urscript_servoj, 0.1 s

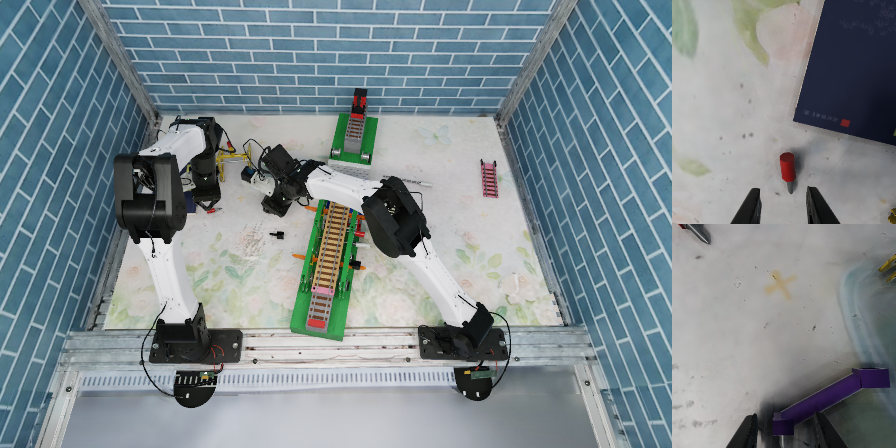R joints 48 145 119 -32 -10 -16, 384 170 21, 20 51 -84, 92 -39 -2, 35. L joints -1 121 91 -67 -12 -109, 369 335 55, -10 22 -97, 95 31 -3, 30. Camera -171 13 890, 49 -3 -87, -1 -100 2
servoj([0.8371, 2.5344, 2.0823, -0.5647, -0.1787, -0.2850]) # right
rq_move(157) # right
servoj([-0.0114, 2.1047, 1.5876, -1.1653, -0.2181, -1.9065]) # left
rq_move(172) # left

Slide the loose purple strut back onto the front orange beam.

rq_move(155) # right
servoj([-0.0146, 2.0772, 1.5881, -1.1597, -0.2146, -1.9024]) # left
